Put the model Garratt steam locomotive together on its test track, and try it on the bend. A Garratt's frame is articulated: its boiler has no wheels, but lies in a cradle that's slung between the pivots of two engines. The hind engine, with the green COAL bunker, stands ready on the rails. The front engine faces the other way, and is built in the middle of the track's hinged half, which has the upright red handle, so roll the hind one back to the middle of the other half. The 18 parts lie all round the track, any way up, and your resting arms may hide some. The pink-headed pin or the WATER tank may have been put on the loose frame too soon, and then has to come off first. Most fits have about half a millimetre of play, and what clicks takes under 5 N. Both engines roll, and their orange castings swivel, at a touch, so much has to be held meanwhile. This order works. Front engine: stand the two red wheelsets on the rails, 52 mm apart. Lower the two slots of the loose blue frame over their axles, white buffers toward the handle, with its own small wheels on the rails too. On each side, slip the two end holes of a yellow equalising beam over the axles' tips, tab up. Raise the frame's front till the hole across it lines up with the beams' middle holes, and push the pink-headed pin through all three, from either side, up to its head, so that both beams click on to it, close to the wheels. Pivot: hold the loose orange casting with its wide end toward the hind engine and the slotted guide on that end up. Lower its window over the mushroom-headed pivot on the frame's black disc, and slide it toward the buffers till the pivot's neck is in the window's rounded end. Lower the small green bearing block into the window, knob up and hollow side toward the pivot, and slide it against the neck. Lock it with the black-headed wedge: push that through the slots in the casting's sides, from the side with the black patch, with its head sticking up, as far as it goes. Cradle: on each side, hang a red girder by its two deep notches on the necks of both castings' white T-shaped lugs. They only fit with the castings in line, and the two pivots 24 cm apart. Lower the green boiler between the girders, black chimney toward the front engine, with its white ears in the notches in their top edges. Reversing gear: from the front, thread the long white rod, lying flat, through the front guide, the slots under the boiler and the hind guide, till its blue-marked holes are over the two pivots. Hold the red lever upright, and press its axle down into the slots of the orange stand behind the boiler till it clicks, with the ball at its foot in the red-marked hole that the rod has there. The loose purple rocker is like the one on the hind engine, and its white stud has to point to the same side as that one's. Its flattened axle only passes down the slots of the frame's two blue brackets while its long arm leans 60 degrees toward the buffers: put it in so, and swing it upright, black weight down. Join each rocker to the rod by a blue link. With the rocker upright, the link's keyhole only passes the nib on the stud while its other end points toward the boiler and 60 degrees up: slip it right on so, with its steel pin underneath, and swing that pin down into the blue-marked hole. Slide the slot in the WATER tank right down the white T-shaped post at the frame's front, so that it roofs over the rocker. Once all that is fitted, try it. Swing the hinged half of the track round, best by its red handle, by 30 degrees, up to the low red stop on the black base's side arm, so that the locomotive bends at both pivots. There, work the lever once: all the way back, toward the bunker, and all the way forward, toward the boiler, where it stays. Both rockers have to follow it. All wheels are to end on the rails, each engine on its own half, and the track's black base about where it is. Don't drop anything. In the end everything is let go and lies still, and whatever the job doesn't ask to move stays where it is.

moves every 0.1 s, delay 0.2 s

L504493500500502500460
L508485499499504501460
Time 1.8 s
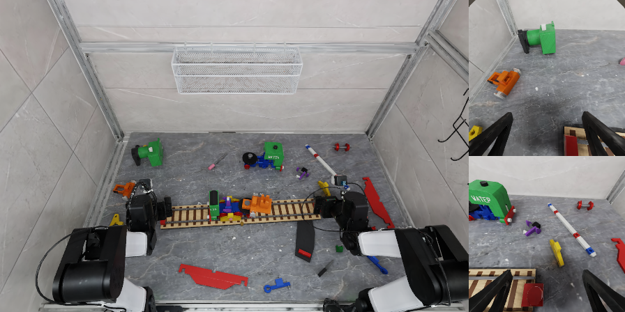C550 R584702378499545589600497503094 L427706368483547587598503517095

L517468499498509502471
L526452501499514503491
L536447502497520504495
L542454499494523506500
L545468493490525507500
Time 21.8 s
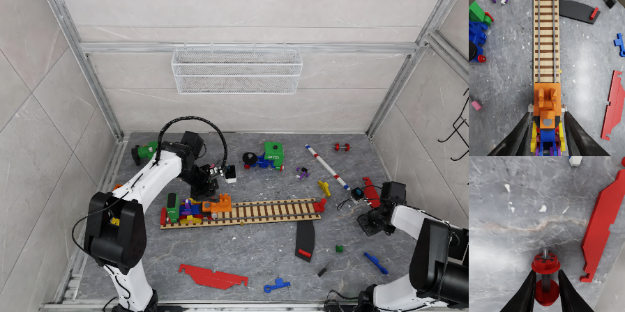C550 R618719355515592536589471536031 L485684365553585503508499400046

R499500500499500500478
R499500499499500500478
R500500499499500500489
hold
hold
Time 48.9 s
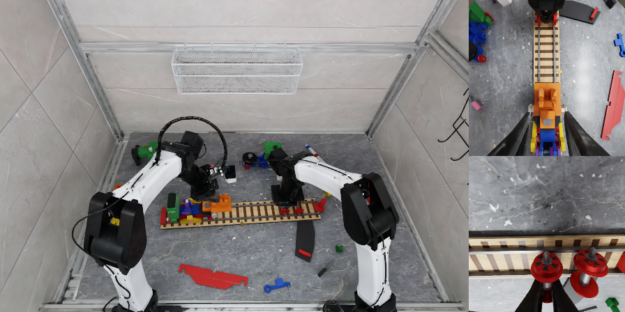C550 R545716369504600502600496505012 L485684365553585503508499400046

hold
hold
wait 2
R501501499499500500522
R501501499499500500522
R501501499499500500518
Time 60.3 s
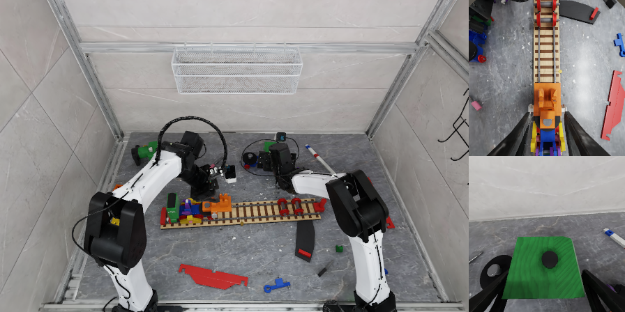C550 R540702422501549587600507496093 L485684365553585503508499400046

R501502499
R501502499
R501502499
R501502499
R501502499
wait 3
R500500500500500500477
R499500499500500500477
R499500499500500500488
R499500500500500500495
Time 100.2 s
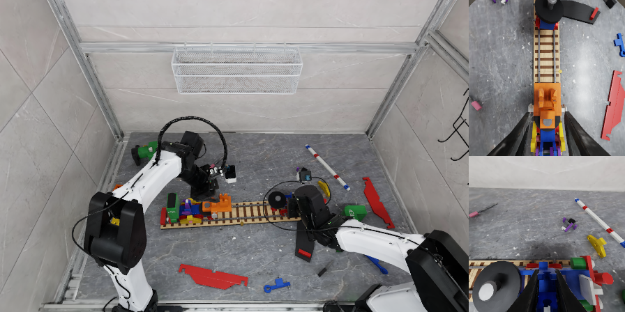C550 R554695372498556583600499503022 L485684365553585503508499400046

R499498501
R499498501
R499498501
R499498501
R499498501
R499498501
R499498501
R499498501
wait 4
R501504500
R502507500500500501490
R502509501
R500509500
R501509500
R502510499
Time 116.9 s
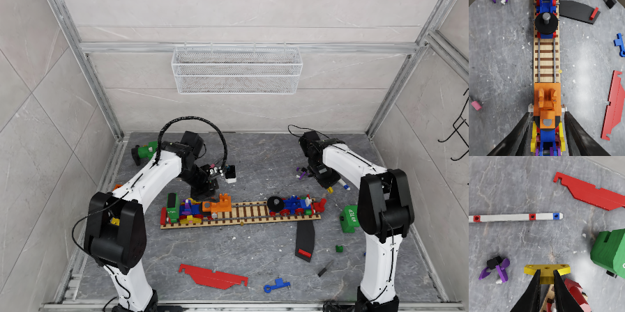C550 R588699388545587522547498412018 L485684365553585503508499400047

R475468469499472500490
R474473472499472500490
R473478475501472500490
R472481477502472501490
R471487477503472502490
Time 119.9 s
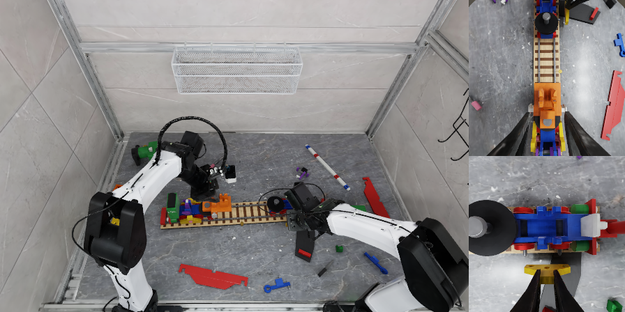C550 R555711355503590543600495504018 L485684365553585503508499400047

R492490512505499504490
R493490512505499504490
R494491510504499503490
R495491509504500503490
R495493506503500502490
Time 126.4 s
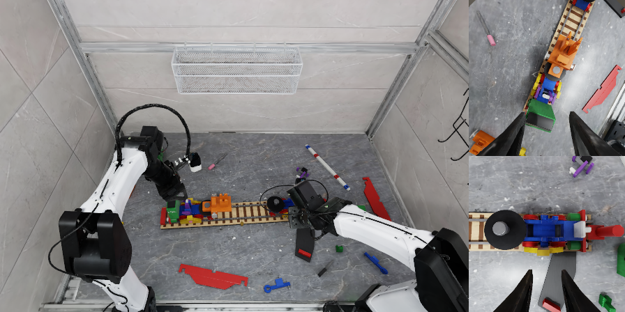C550 R554704355501588547600496506039 L454677363538591513551491415060

R495482506505501504500 L464505491494484507500
R495481506505501504500 L461507490494483507500
R495482506504501504500 L460509490493483507500
R495484506504501503500 L464509490494484506500
R496490504503501502500 L461512490493483507500
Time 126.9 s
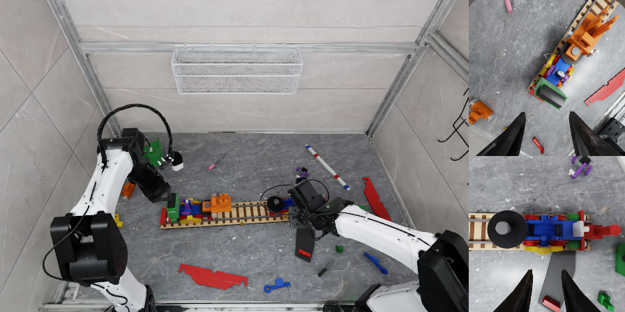C550 R554701355500587549600497506039 L441679361530594515568490427060

R498497501 L461515490493483507500
L464514491493484507500
L461518492493483507500
L460521494493483507500
L463523494493484507500
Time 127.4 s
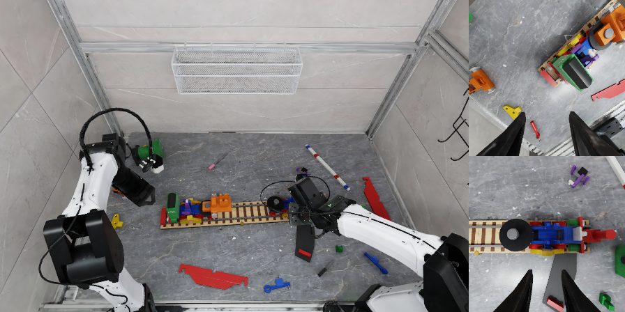C550 R553699356499586551600499505039 L427681358521597515582491443060

L462526495492483507500
L461527495493483507500
L458530495493482507500
L457533494493482507500
L460532495493483507500
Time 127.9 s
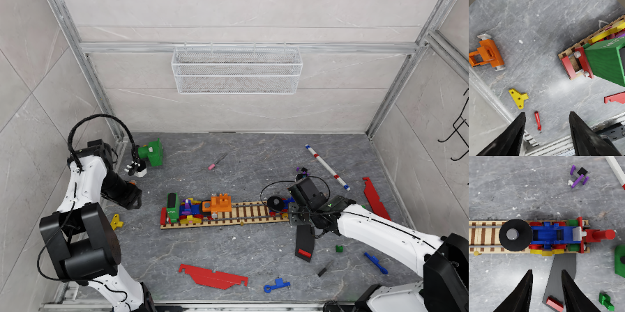C550 R553699356499586551600499504039 L413688356512599512592493462060

L466531496494485507500
L471529496494487506500
L476527496495489505500
L479524496495491505500
L482521495496493504500
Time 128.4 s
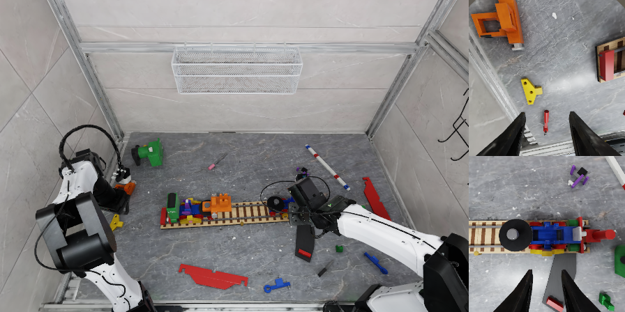C550 R553699356499586551600499504039 L402698355505600508598496479060

L486517495496494503500
L489515494496495503500
L490515494496495502500
L491516493496496502500
L491517493495496502500
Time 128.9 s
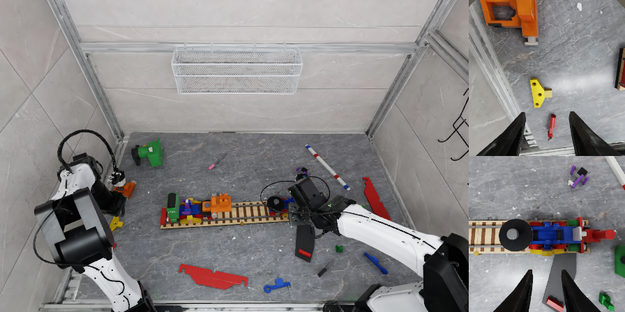C550 R553699356499586551600499505039 L398702355502600508599499485060

L491517493495496502500
L493515493496496502500
L494512493496496502500
L495509493496497501500
L496508494496498501500
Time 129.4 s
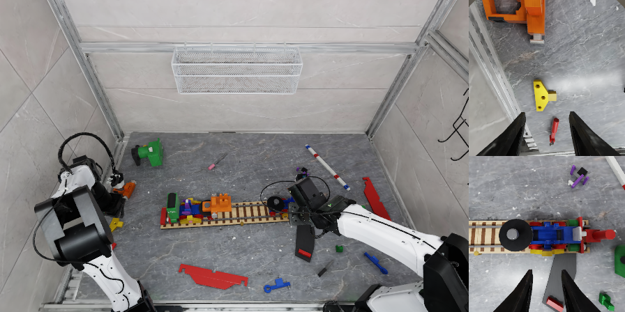C550 R553699356499586551600499505039 L396705355501600507599499487060

L496508494496498501500
L496507494496498501500
L497506494497498501500
L498504496
L499502497
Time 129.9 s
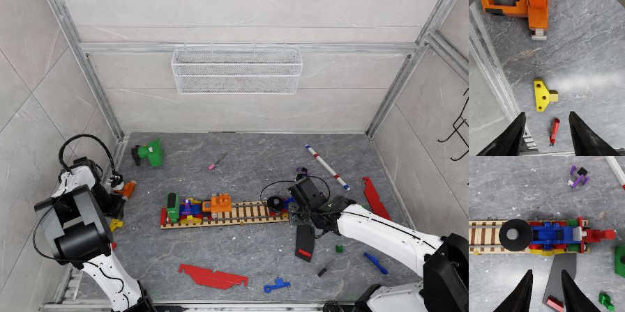C550 R553699356499586551600499505039 L395706354501600505599500489060

L500501498
hold
hold
hold
hold
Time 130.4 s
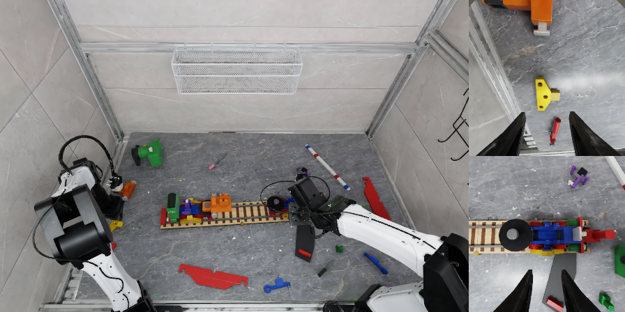C550 R553699356499586551600499505039 L395707353500600504599500490060

hold
L500503502501500500500
L499505504502501500500
L499513504
L499518505
L500516504
L499514505
L499511506
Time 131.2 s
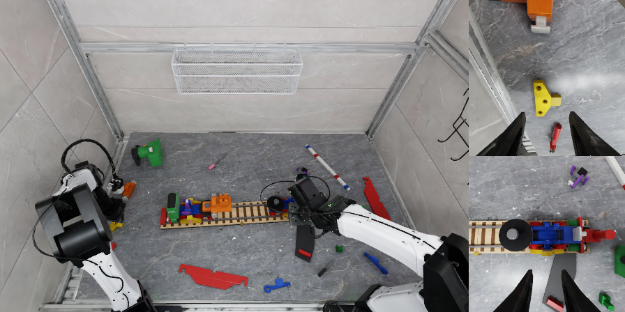C550 R553699356499586551600499505039 L395712353501600503599500490060

L499510505
L500510504
L500509504
L500509504
L500507504
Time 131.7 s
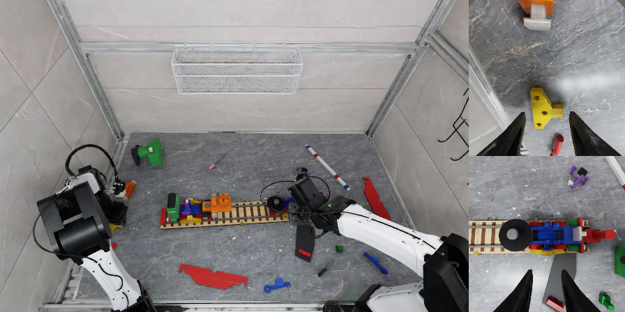C550 R553699356499586551600499505039 L395716353500600504599500490060

L501505502500501499500
L502503501
L502502501
L501500502
L501500501
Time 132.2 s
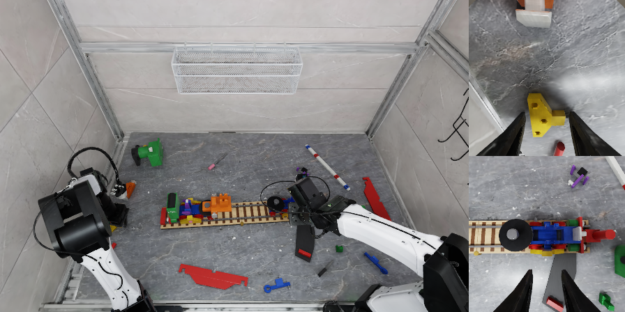C550 R553699356499586551600499505039 L395718353500600503599500490060

L501500502
L501500501
L501500501
L501500502
L501500501
L501500501
L501500501
L501500501
L501500501500500499477
L501500501500500499477
L501500500500500499487
L501501499499500500495
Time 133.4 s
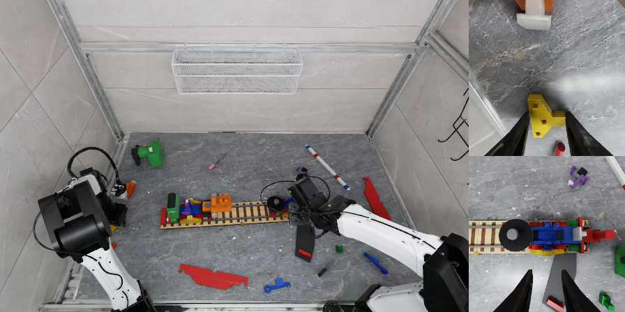C550 R553699356499586551600499505039 L395718353501600504599500489042

L501500499500500500495
L501501499500500500495
L502497499499500500490
L503494499
L511489496500495499490
L518483492500491500490
L529483487500485500490
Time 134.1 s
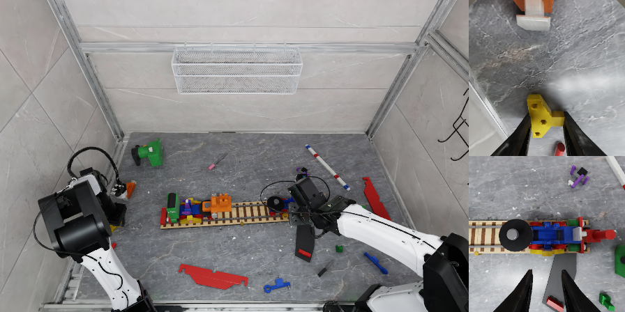C550 R553699356499586551600499505039 L395718353501600504599500490042

L536482485501482500490
L527484491502484501490
L521487493503484502490
L517490495503484503490
L514491496503487503490
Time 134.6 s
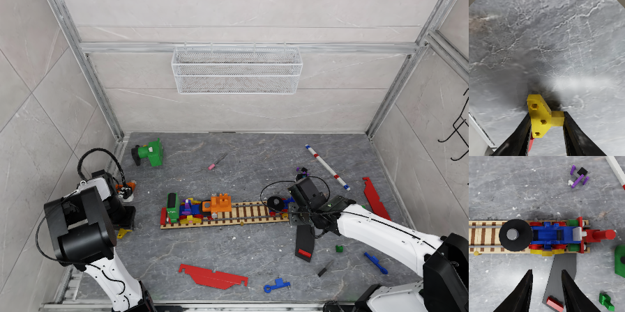C550 R553699356499586551600499505039 L407716347503600502600497505042

L511493499504488503490
L508494502504489504490
L508496501504491503490
L507495502504492503490
L503494503505494504490
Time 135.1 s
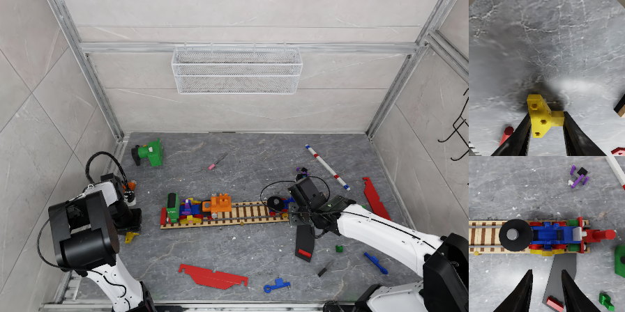C550 R553699356499586551600499505039 L413718344503600500598497517042

L502495503504495503490
L503498502503496503490
L503499502503497503490
L502500502502497503490
L501501501502498502490
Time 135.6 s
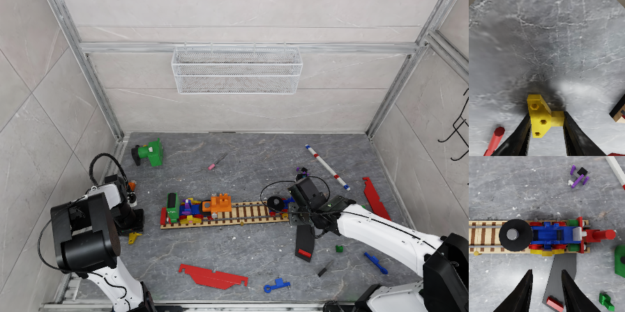C550 R553699356499586551600499505039 L414718344501600502597498523042

hold
hold
hold
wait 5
L501501501501499502514
L501501501501499502510
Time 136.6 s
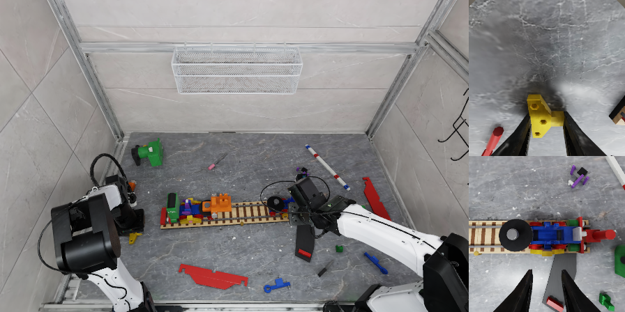C550 R553699356499586551600499504039 L414718344501600503597499524042

L501500501501500502507
L498500500
L497500500501499503500
L498500500
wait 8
L498497500501500502539
L497494500501499502539
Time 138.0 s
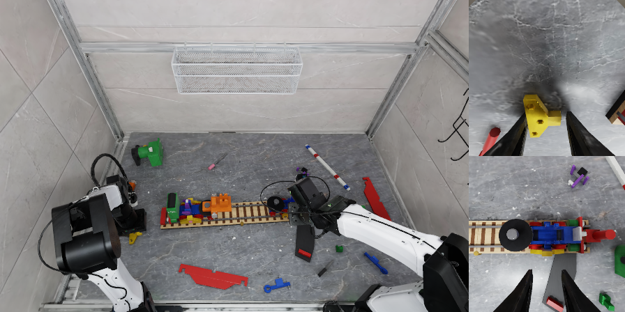C550 R553699356499586551600499504039 L415718344502600504597497524052

L500500500500500500520
L500500500
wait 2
L497496499
L497493499
L497484499
L498475499
L497469501501502501500
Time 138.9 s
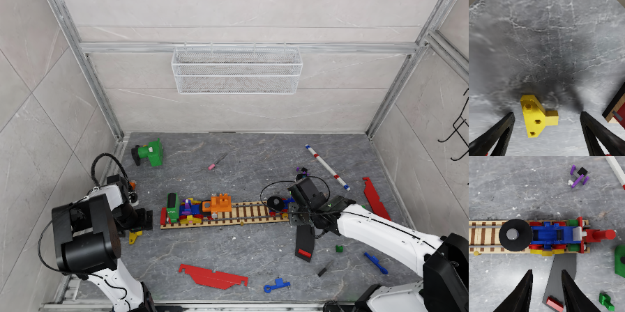C550 R553699356499586551600499504039 L416718345503600504597496524090

L495465504503505502500
L494469504504512502500
L495476503503518502500
L494482501502523502500
L494484502503526502500
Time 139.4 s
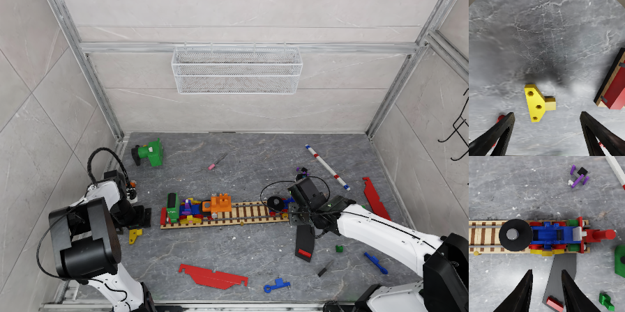C550 R553699356499586551600499504039 L416712344504600503599496516090

L492485504504528503500
L492485505504528503500
L491484505505529503500
L491484506505529503500
L491484505505527504500
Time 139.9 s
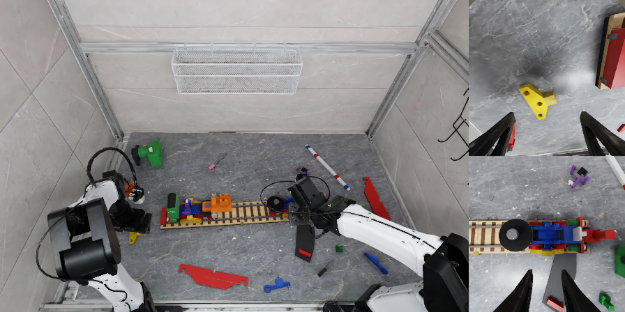C550 R553699356499586551600499504039 L415712344505600501599495484090

L491484506505526504500
L491484506505526504500
L491484505505527504500
L490484505504528504500
L490484505504529504500
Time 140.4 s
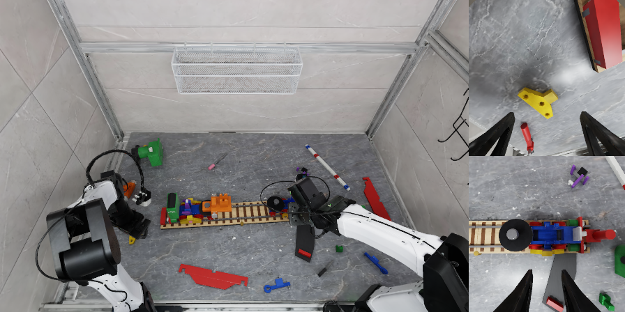C550 R553699356499586551600499504039 L414711344506600501589495454090

L490484505504529503500
L490484505504530503500
L491484505504530503500
L491485505504530504500
L491485504504530504500
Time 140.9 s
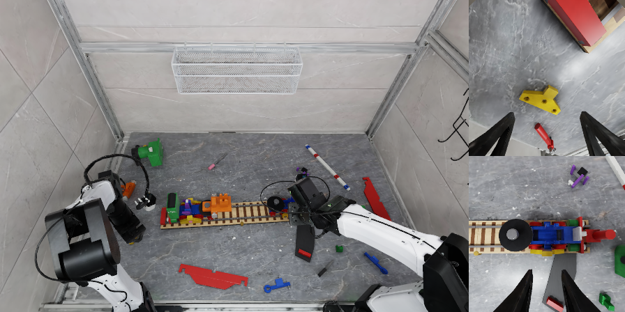C550 R553699356499586551600499504039 L412711345506600500568496427090

L491485504504529504500
L491485504504528503500
L491485504504528503500
L492485504504523503500
L493485505504518503500
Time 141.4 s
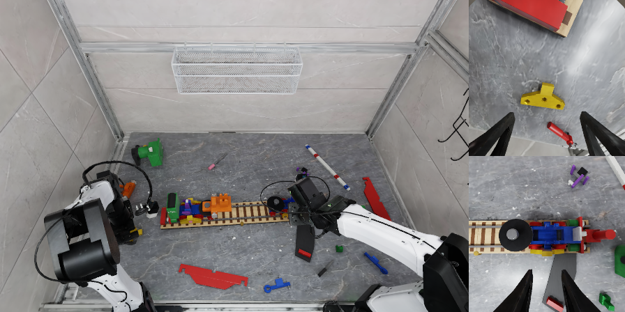C550 R553699356499586551600499504039 L411711345505600499540497408090

L494485505504512503500
L494485505504507503500
L494485505504504503500
L494485505504502503500
L494485505504501503500
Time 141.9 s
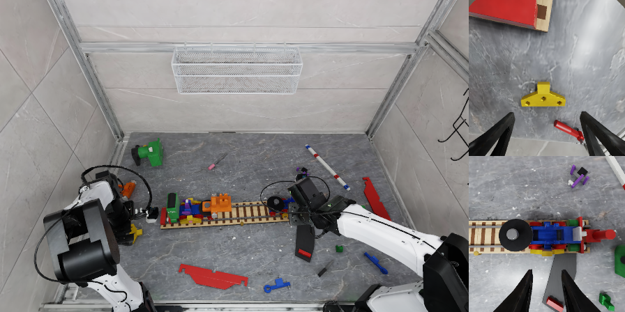C550 R553699356499586551600499504039 L411711345505600498526497403090

L495487504503500502500
L497492502
L499498500
hold
hold
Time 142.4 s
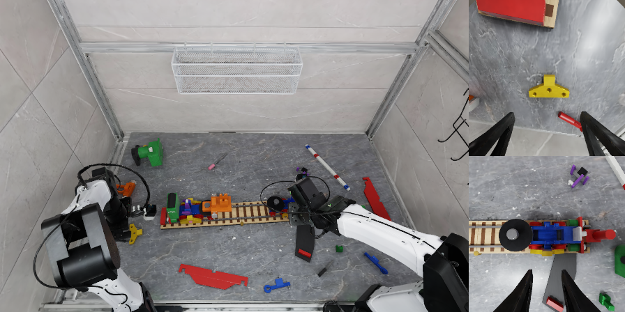C550 R553699356499586551600499504039 L410707346503600502525501403090

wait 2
L501504502500500501500
L501508504501501501500
L502513505
L503519503
L504525501
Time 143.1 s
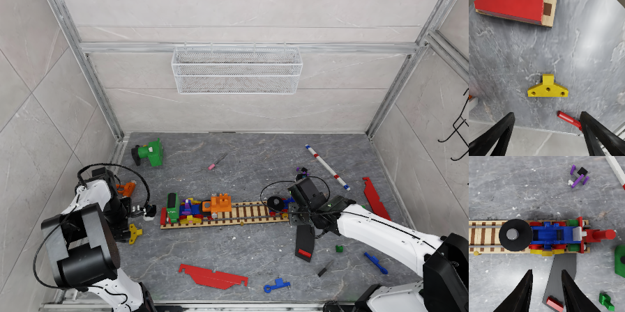C550 R553699356499586551600499504039 L409706347502600503525502403090

L505529497
L505527497
L505522498498501500500
L504519498
L504519497
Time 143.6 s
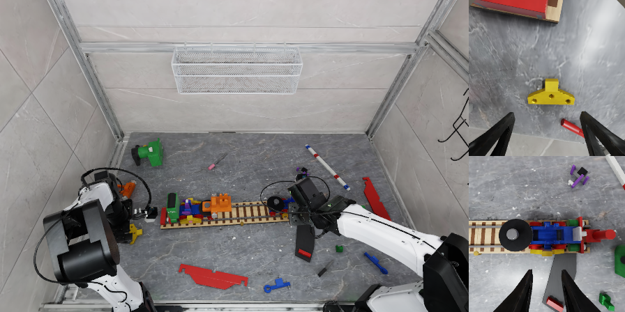C550 R553699356499586551600499504039 L409712347502600503525503403090

L505520495497501499500
L506520493496501498500
L506519492496501498500
L506516492496500498500
L506514492497500498500
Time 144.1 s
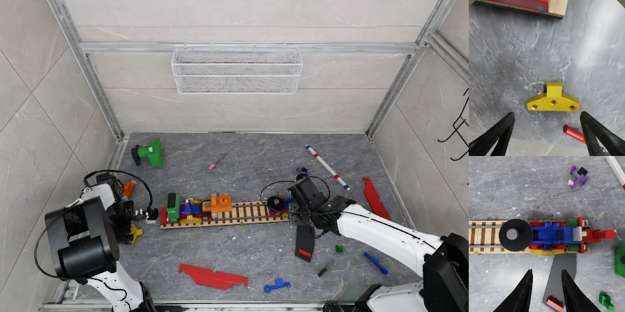C550 R553699356499586551600499504039 L409715348501600503525502403090

L506512493497500499500
L506512493497501499500
L506511493497501499500
L506511493497501498500
L505510494497501499500
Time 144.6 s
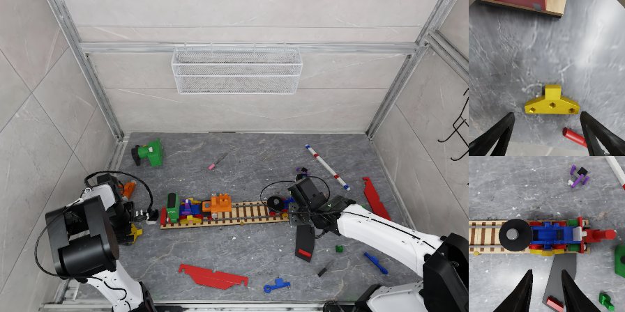C550 R553699356499586551600499504039 L409716347501600502525502403090

L504506498
L502503500
hold
hold
hold
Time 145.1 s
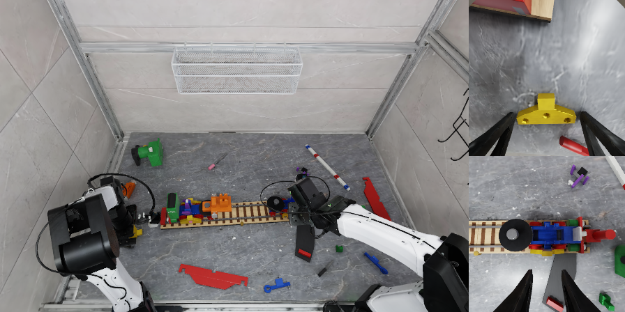C550 R553699356499586551600499504039 L410718346502600500523499403090

L500500499500499500477
L500500499500500500477
L500500499500500500488
L500500499500500500495
L501500499500500500495
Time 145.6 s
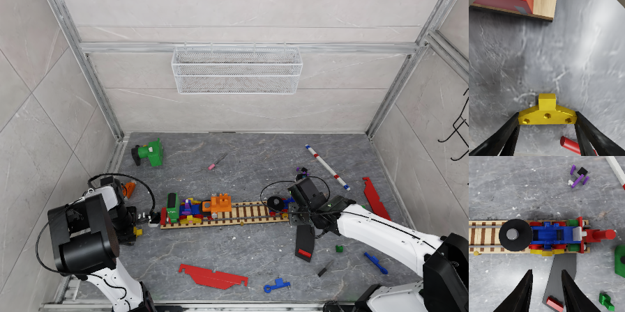C550 R553699356499586551600499504039 L410718346502600500523500403072

L501500499500500500495
R497496501498500502500 L501498499500500500490
R493492502496501504500 L501496499
R486486502492501508500 L501491499
R478479503490501511500 L500487500
R470471503486501516500 L501478496501499499490
R467469501482501518500 L502470494503498499490
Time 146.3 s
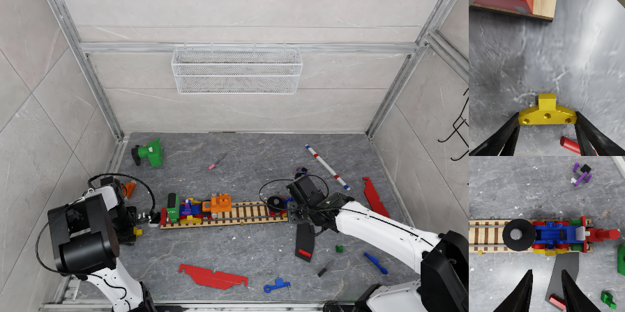C550 R549696357495588548600503504039 L411718346502600500523499403072

R469472498481501517500 L505464491506498499490
R473477494481501516500 L509463489508498498490
R482486489484501511500 L511472488507498497490
R489491489487501508500 L511482489504497496490
R494493491490501506500 L508488492503497496490
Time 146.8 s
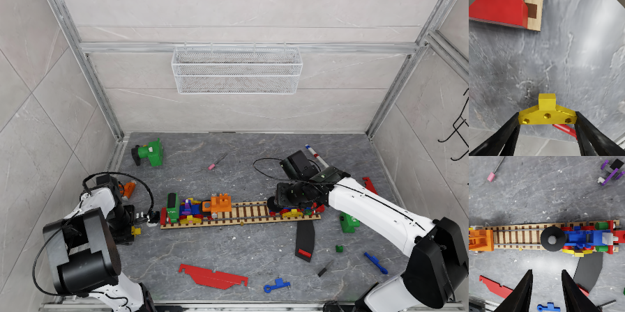C550 R537686360479592534598522501039 L413708342502600505523505403072

R494492494493500505500 L507489495504497496490
R494491498494500505500 L506488496505498497490
R495491499496500504500 L505488498505498497490
R496492499496500504500 L504490500504498498490
R498494499497500503500 L503493501503498498490
